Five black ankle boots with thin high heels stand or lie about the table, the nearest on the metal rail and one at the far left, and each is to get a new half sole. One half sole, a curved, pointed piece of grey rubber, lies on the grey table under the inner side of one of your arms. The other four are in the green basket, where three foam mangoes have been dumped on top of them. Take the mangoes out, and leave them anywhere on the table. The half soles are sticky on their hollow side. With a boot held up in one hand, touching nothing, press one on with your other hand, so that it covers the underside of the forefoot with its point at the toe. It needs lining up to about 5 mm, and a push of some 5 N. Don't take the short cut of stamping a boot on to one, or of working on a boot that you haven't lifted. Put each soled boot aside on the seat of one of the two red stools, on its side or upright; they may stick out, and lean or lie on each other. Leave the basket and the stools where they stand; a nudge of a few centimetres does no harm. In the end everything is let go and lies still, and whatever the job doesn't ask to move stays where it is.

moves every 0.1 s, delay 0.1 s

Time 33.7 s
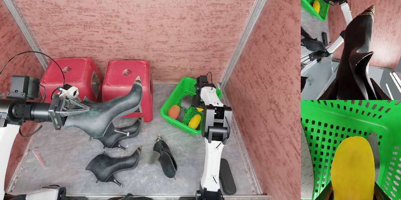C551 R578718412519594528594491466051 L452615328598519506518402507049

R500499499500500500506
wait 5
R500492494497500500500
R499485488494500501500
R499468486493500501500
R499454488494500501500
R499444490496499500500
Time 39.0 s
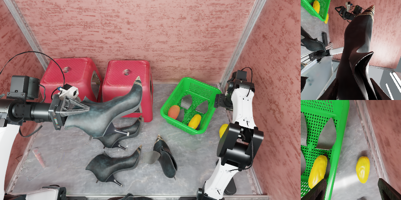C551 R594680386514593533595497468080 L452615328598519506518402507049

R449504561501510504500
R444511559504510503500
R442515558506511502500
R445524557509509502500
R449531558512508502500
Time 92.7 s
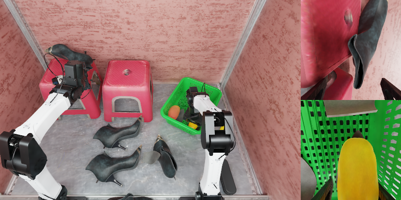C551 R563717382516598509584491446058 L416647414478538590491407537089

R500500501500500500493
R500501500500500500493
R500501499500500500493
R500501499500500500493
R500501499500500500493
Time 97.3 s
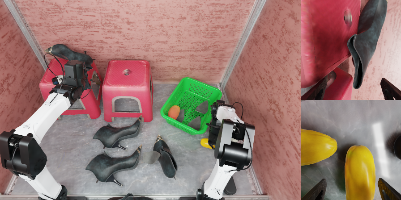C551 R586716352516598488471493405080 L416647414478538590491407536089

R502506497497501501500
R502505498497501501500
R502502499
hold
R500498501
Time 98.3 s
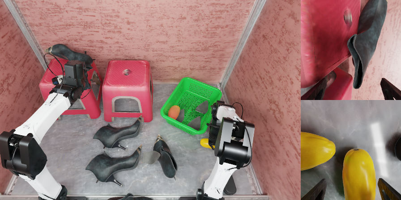C551 R586718352515598486470491405080 L416647414478538590491407536089

hold
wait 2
R498491493498501501500
R496481487495501502500
R495463486495501503500
R495447487496500503500
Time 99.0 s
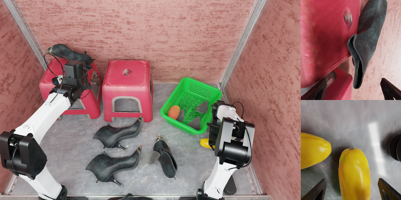C551 R586715350513597481470486406080 L416647414478538590491407536089

R491432502501493504500
R487424514505485506500
R476432536510473509500
R466443550512463511500
R454463557511455511500
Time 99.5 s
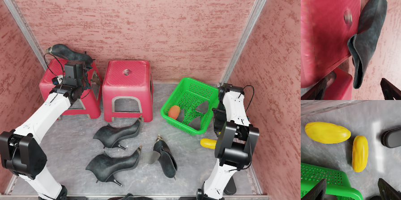C551 R583687363510599497487498401080 L416647414478538590491407536089

R448481560509451511500
R443493556508450510500
R441496555509450510500
R437499550511449509500
R433501546512449509500
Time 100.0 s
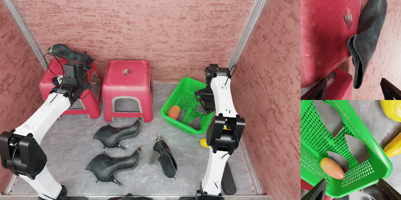C551 R565683386496599511538512408080 L416647414478538590491407536089

R431509540512450508500
R430514538513452507500
R445524526509465505500
R461529519506477504500
R479526509503488502500
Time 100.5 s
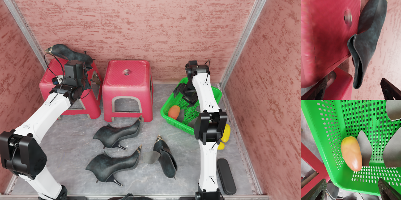C551 R542689398481597513577523440080 L416647414478538590491407536089

R489523503501493502500
R494515503502495501500
R494504505504496502500
R494496508506496502500
R493495508506497502500
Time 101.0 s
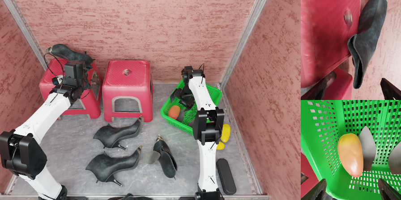C551 R540697397480598508580521444080 L416647414478538590491407536089

R494495507506497501500
R494495507505497501500
R495494505505497501500
R495492504504498501500
R496493502503498501500
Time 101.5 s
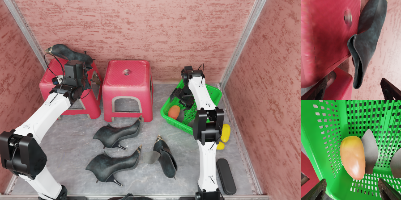C551 R539697399479597510581523446080 L416647414478538590491407536089

R497493500
R498494500
R500496499
hold
hold
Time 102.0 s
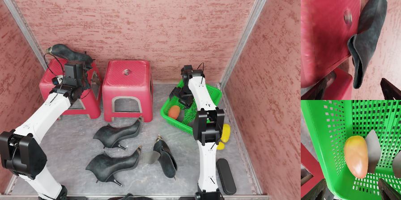C551 R538695399478597513581526448080 L416647414478538590491407536089

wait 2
R502503506503500498500
R503505512508500496500
R504509512511499493506
R505510512513498490506
R505511511513497489506
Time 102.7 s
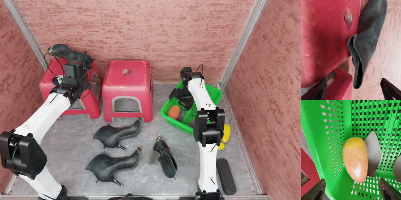C551 R538699399481597516583525450085 L416647414478538590491407536089

R506512512513497489500
R506516509509499491500
R505519506505500493500
R504521507504500494500
R503522508503500495500
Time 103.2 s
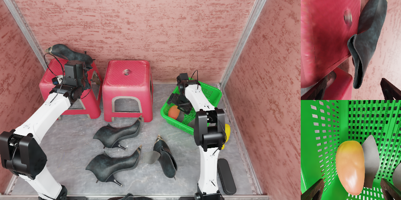C551 R539706398489597521586520454088 L416647414478538590491407536089

R503523508503500496500
R503524508503500497500
R506525504
R508524501500501498500
R508519500
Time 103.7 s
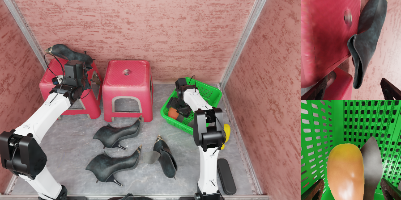C551 R539713397490597522587519455088 L416647414478538590491407536089

R509514501500501498500
R508511500499501497495
R507507501499501497495
R507507501499501497493
R508507501499502497493
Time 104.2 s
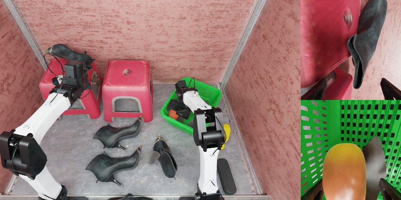C551 R539716397490597523587520456082 L416647414478538590491407536089

R508507501499502497493
R508507500499502497493
R507507500498502498493
R506507499498501498493
R505506499498501499493
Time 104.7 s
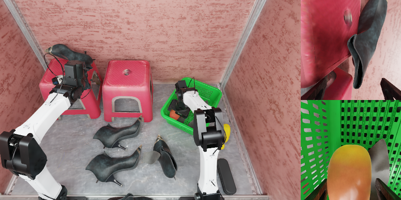C551 R539716398491597523588519456069 L416647414478538590491407536089

R504506499498501499493
R503506499498501500493
R502505499498501500493
R500502499499500500493
R499500500500500501493
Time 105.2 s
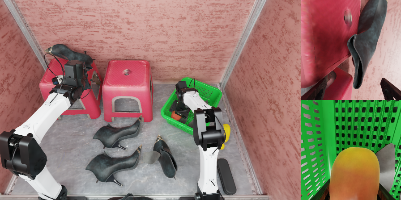C551 R541717397492597522587517455059 L416647414478538590491407536089

R499500500500500501493
R499500500500500501495
R499500500500500500506
hold
hold
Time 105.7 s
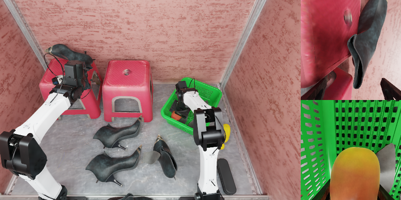C551 R541717397492597522587517455058 L416647414478538590491407536089

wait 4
R500493494497500500500
R501485488494500500500
R501468487494500500500
R501454489495500500500
R501441490497500500500
R501435488
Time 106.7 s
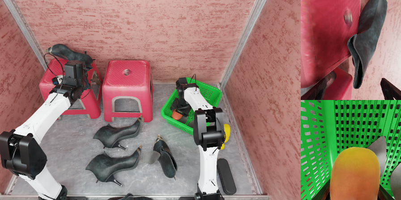C551 R541709395493598516587514453058 L416647414478538590491407536089

R505429480500501500500
R509423473502502500500
R516425456504504501500
R521425444507506501500
R523440429507507501500
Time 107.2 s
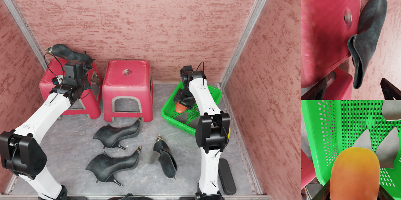C551 R544686389493598517586514452058 L416647414478538590491407536089

R522458422506508500500
R520482421505508500500
R518498424505508500500
R516513433506508500500
R514522442509508500500
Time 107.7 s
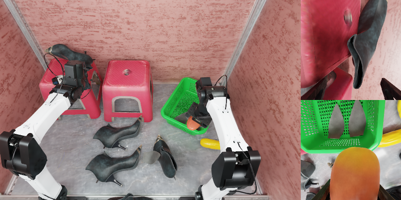C551 R552676355495598519581515444058 L416647414478538590491407536089

R511536458511507500500
R510546472513506500500
R506553487512504500500
R504556496510503500500
R502547507509501500500
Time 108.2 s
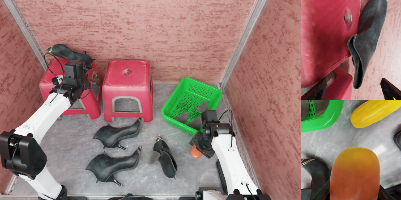C551 R556696333496598520577515438058 L416647414478538590491407536089

R501538513510501500500
R501527515510501500500
R500524512508501500500
R500518507505501500500
R500513504504500500500
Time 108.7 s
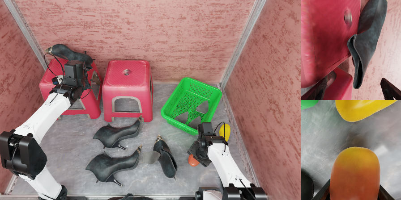C551 R557713331497598520576515437058 L416647414478538590491407536089

R500506504504500500528
R500502505505500500528
R500500505505500500516
R500501504504500500500
R500501503504500500500
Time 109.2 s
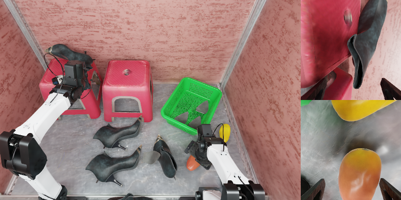C551 R557715331497598520576516437085 L416647414478538590491407536089

R500500503503500500500
R500500502503500500500
R500498503503500500500
R500498502
hold
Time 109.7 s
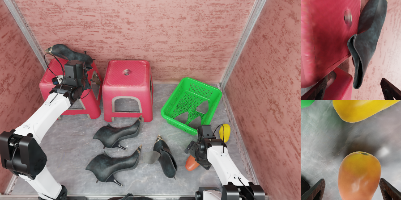C551 R557715332497597523576517438085 L416647414478538590491407536089

hold
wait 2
R500493492496500500500
R500486485493500500500
R500469485493500500500
R500453489494500500500
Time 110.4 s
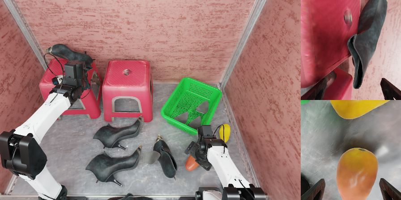C551 R557714330497598520576516437085 L416647414478538590491407536089

R503438496496493497495
R505432497496485494495
R510434513498473487493
R513439528500463482493
R516454539499457478493
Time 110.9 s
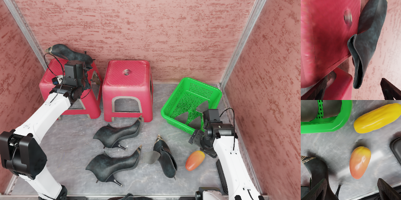C551 R558687336500597525585514449077 L416647414478538590491407536089

R517465544498455477493
R517475546497454475493
R518480549496454475493
R517486552495454474493
R517489555495454474493
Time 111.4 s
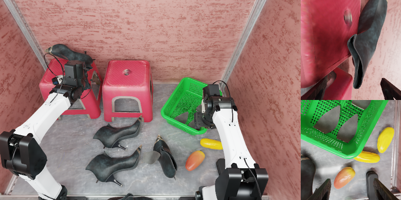C551 R564674359512595529599486505063 L416647414478538590491407536089

R517495557494455473493
R517499560494455473493
R517505563494456473493
R517509566494456473493
R516519570495458473493
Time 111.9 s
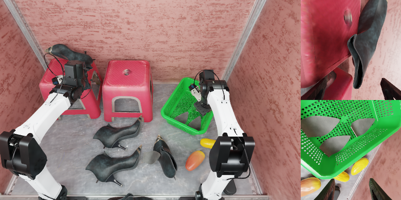C551 R569676379524592530578463551051 L416647414478538590491407536089

R516527573496460473493
R512543561498471480493
R508555549500481487493
R505554527500490493493
R503552511498495496493
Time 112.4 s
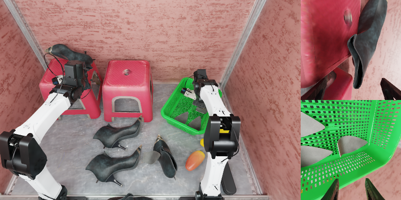C551 R573695400532588535543454578037 L416647414478538590491407536089

R501538503497497498493
R501527501497498499493
R500516502498498499494
R500513502
R500511501
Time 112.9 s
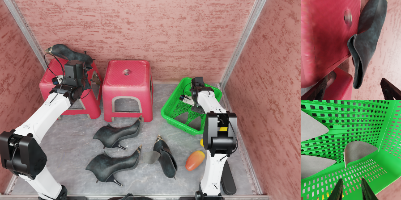C551 R574703399533588534541455579027 L416647414478538590491407536089

R500511501
R500511500
R500512500
R500510499
R500506499
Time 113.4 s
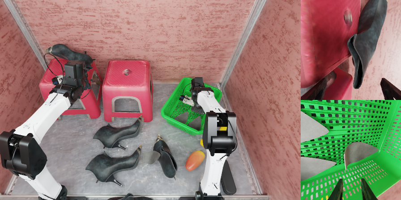C551 R574705399533589532540456580027 L416647414478538590491407536089

hold
hold
hold
R500501503502501499500
R501503506504501499500
R500509506505501498500
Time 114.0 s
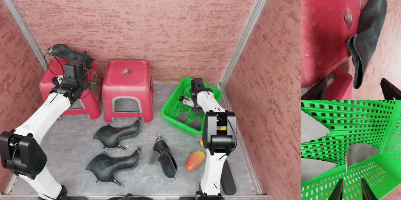C551 R574706400534588533539455580027 L416647414478538590491407536089

R500513506505501498500
R500517505503500498500
R500517506
R501517508
R503516509
